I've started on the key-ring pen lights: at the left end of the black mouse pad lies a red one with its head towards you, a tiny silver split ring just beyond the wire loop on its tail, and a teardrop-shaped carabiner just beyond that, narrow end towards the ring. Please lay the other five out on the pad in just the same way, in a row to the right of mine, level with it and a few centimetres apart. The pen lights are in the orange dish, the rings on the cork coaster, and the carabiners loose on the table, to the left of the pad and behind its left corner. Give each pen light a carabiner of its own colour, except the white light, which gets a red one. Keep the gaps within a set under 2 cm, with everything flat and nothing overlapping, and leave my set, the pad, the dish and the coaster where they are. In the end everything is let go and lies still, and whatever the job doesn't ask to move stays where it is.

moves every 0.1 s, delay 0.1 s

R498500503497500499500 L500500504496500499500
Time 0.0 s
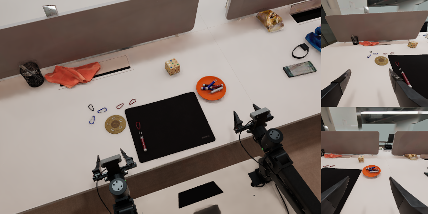C559 R584769410463501593593500537087 L445778363467510594594499533087

R497500506493500498500 L499501509493500498500
R492497516485500495500 L497496524485500495500
R487496524478500493500 L496492536478500493500
R484498530474501491495 L495491545474500491500
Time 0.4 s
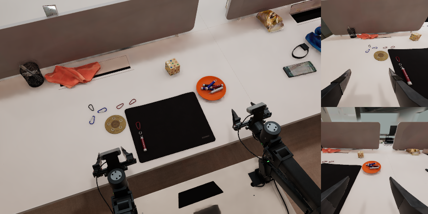C559 R582770415464518591593500537087 L445780368469529590595501532087

R483501531472501490495 L495496547471499490500
R483503531471501490479 L496502546469499489475
R484504530470501490481 L497505544468500489475
R484505528470501490472 L497514542467500489465
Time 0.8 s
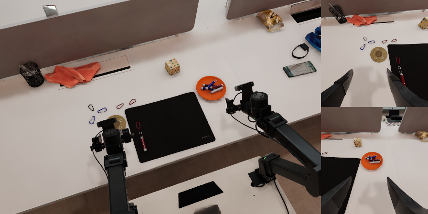C559 R576770428469555578593502536071 L443778387475564572595502532071

R484505527469501489481 L499524541466501488478
R484512525469502489473 L500535539465501488468
R485518524469502489481 L500540539466501488478
R486530522468502488485 L500542535467500488488
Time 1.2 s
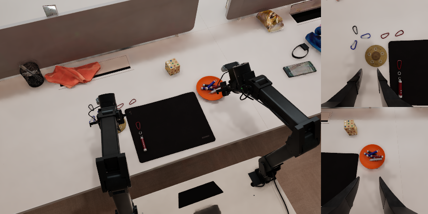C559 R569772441480583552594502533036 L442788406486591538595503530029

R486536522468502488493 L501540533467500488500
R487539520468502488500 L502530518475500490500
R488538518469502489500 L503521502482500493500
R493529508477501492500 L502506496490500496500
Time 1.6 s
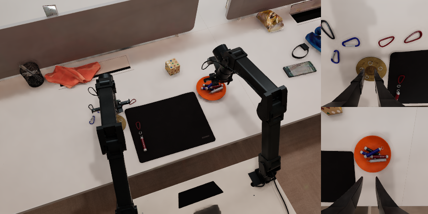C559 R562786454494598517595500531025 L441802420497600505596501528022

R499521498483501494500 L501500495496500498500
R501505495492501497500 L501497495
R502500495496501499500 L500496497
R502497495 L500494499
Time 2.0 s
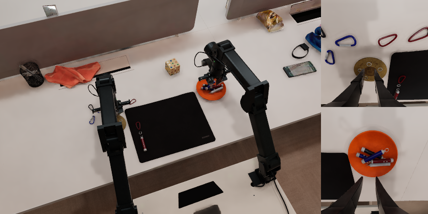C559 R561794456501600499595499530025 L442804419499600499596501528022

R501497496 L500495499
R500497496 L500495499
R500497496 L500497499
R500497497 L500498499
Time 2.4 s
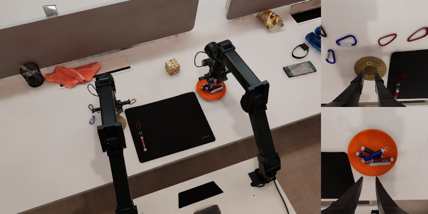C559 R561794456501600499596499529025 L442804419500600499596500528022

R500498498
hold
hold
hold
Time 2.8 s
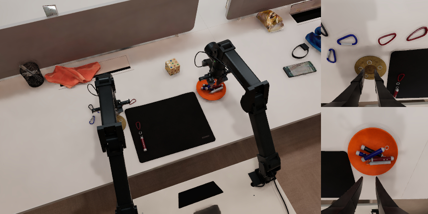C559 R561794455501600498596500529025 L442803419500600499596500528022

R500499503501507500500 L500504501
R500499506502514499500 L499508502
R502503515504536499500 L498510502
R504510523505554499500 L498512502
R505516528506564500500 L498513502
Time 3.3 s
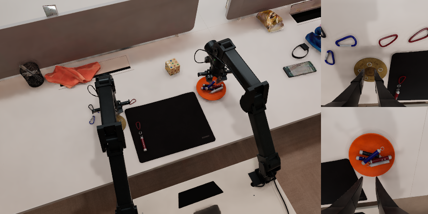C559 R561793458500600502600500501025 L441805419500600499596500529022

R506518529508567501500 L499514503
R505516522506551501500 L499515501
R503513516505534500500 L500515500
R503508508503517499500 L500512500
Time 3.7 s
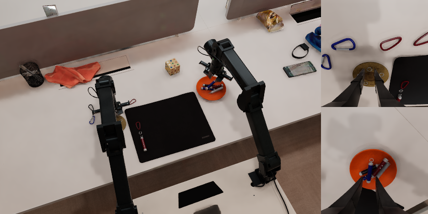C559 R562798466503600508578503437025 L441809420500600500596500529022

R502505505502507499500 L500509501
R502503503 L500507500499500500493
R502501503 L500506500499500500493
R502501502 L500507500499500500489
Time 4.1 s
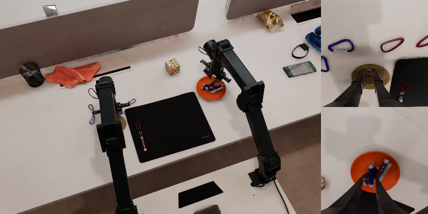C559 R562799467504600509571503429025 L441810420500600500596500529018

R502500502 L500507499498500500492
R502499502 L500507499
R501499501 L500507499
L501506499
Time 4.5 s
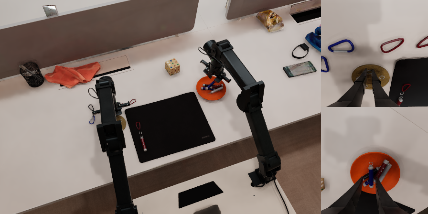C559 R563800468505599509571503429025 L441810420500600500596500529012

L500506499
L500506499499500500505
L500506499
L500506499
L500506499
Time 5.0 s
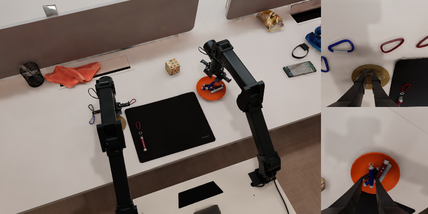C559 R563800468505599509571503429025 L441810420500600500596500529012

R501505502 L501498499499500500490
R501510503500499500500 L501491500
R501514504 L510485496
R500515503 L519480492
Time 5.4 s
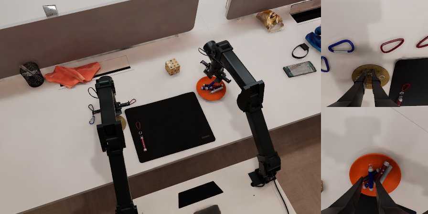C559 R563802468505599509570503429025 L441809420500600498596500529012

R500510503 L542482485
R499505502 L558485482
R500502502500499500488 L567491481
R500502500500499500488 L567495482503499501490
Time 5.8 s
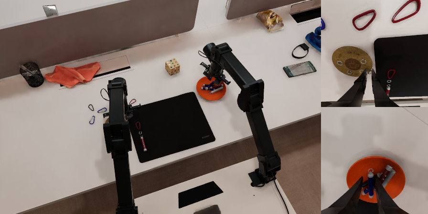C559 R563805469505599510571503429023 L458806413500600496596501527012

R500501500500499500480 L561499482503498501490
R500501499499499500485 L557502483503498501490
R500492500500499500488 L537504490502498501490
R500486500499499500489 L520505496502498501490
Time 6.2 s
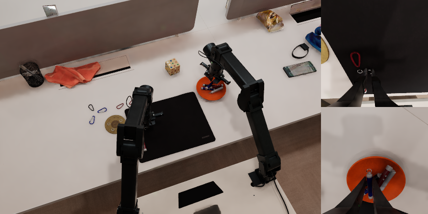C559 R563805469505599510571504429012 L481808405500600497596501526012

R500484498500499500489 L505503501502497501490
R500487495 L500501501
R495489492 L500498502
R490491488 L500497501
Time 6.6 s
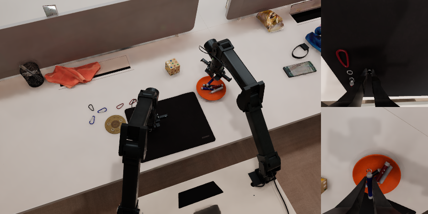C559 R563798469504599511571505430012 L484810404500600498596501528012

R489498486498500499490 L500497501
R491497490 L500497501
R497499495 L499497501
R500500498 L499497501
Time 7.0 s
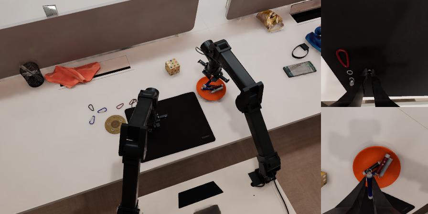C559 R560797466505599510572504430012 L484810404500600498596501529012

L499497501
L499498501
L500498500
L501498500
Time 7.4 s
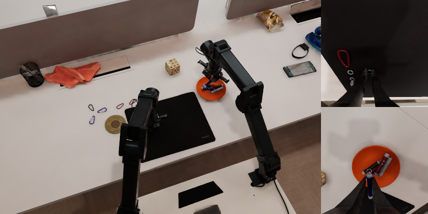C559 R560797465505599510571503430012 L484810404499600498596502529012

hold
hold
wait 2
R495500495499497500490 L500501500500500500514
R490500490499495500490 L500501500500500500511
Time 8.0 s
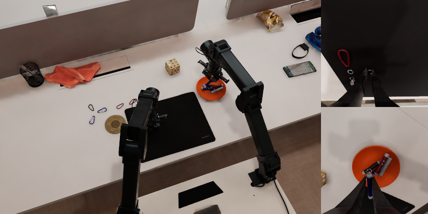C559 R560797465505599510571503430012 L484810404499600499596501529012

R473499474498488501490 L499495500500501500508
R459499461499482502490 L499488500
R447499452499478503490 L486483502500503500500
R444499451499477503490 L473483504501505500500
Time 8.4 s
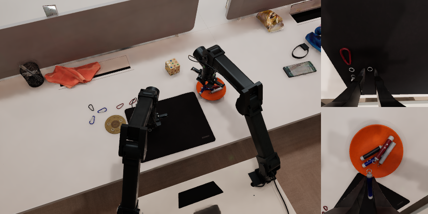C559 R549797454504600508581502442012 L484807405499600499596501528022

R446501451499477503490 L453490506500508500500
R447501449499478502490 L442495508500511500500
R447502449499478502490 L436499509500513500505
R447503448499478502490 L436503509500513499505
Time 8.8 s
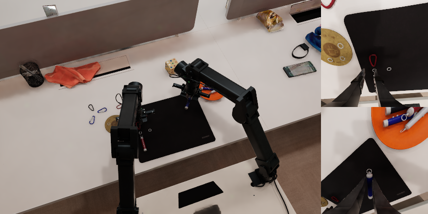C559 R528797435499600509594503467012 L466802408499600501598501521023

R448507448499478503490 L437504508500514499507
R447510449499478502490 L438503508500514499505
R447514449499477502490 L439505509500514499507
R448516447499477501490 L440507508500514499505
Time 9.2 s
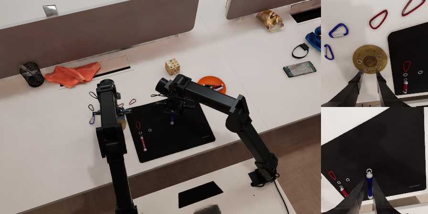C559 R508798416494599508600507495012 L440802412499600502600501507031

R450514449500478502490 L442509507499514499500
R453514451500479501490 L444510507499514498500
R468511466499484500490 L463510503499511498500
R483510479499489499490 L481509499499507498500
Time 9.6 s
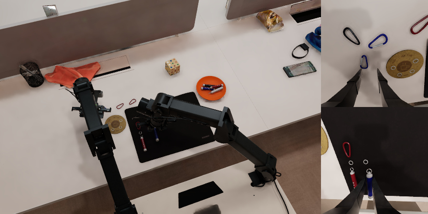C559 R488802398488599508597510522012 L417805416499600503600502493034

R496507492499495499490 L496505501500505498500
R499505498 L500504502500503498500
R500504500 L501504500
R499502499 L502504499
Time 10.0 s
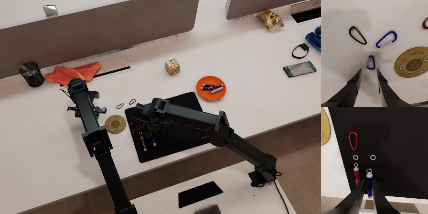C559 R486803395489599507596509527012 L414806416499600503599501488034

R499503499 L502503500
R499503499 L501502501
R500502499
R500502499 L500502500
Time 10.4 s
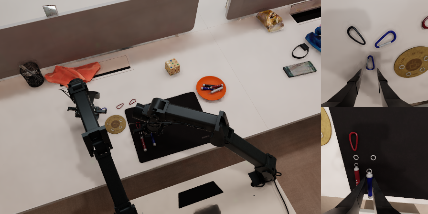C559 R486803395489599506596509528012 L415806416500600503599500488034

R500502499 L500502500
hold
hold
hold
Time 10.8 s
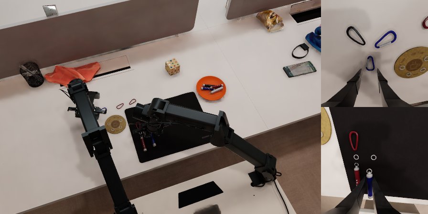C559 R486804395488599506595509528012 L415806416501600502599500488034

L500505498499500500500
R501501500500500499490 L499509497498500500500
R502503500501500497490 L499508499
R504505499501500496490 L498506501
R505508499501500497490 L499507500
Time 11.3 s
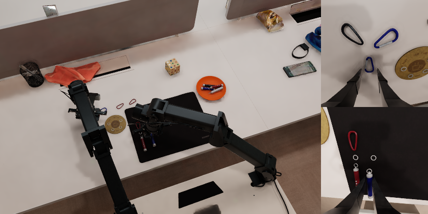C559 R486805395490599506596508528012 L415809416502600501599499488034

R503510499 L499507500
R500506501 L498504501
R497500502 L498504501
R497497501502500502514 L498504501500500501490
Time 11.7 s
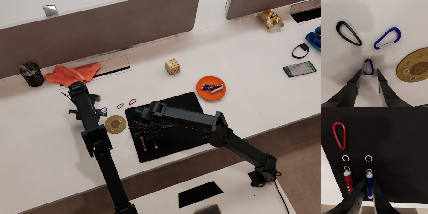C559 R487810394494600505596505528012 L415811415502600500599498488034

R498498501502500501514 L498504501500500501490
R499497501502500500511 L499505501500500501485
R500497501 L501505500500500500490
R500497501 L502505500500500499493
